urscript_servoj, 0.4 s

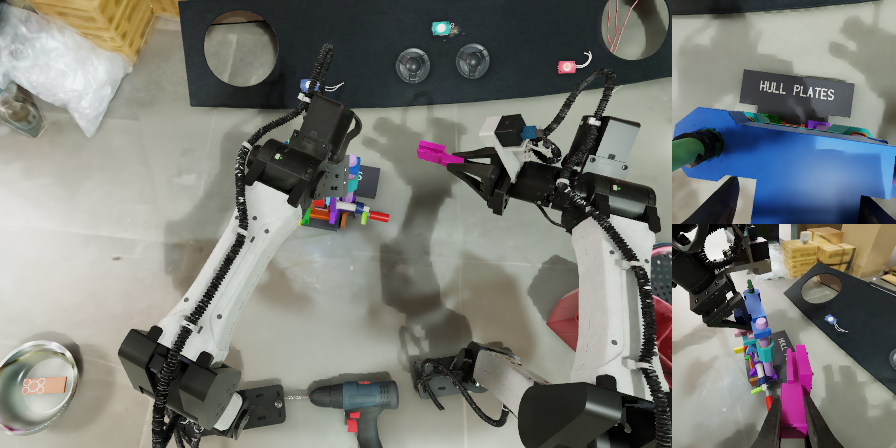R joints -24 78 71 -51 -65 -55, 328 -211 295, 57 74 -36, 79 -62 -1, 16. L joints -34 106 104 -63 -10 -20, 380 11 219, 44 -8 -89, -20 -98 -1, 71. Camera 87 17 829, 30 -5 -95, -15 -99 0
servoj([-0.4262, 1.3583, 1.2317, -0.8945, -1.1383, -0.9675]) # right
rq_move(212) # right
servoj([-0.5909, 1.8475, 1.8082, -1.1024, -0.1822, -0.3508]) # left
rq_move(62) # left

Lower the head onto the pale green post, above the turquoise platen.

rq_move(255) # right
servoj([-0.6055, 1.8001, 1.8995, -1.2383, -0.1714, -0.3243]) # left
rq_move(60) # left
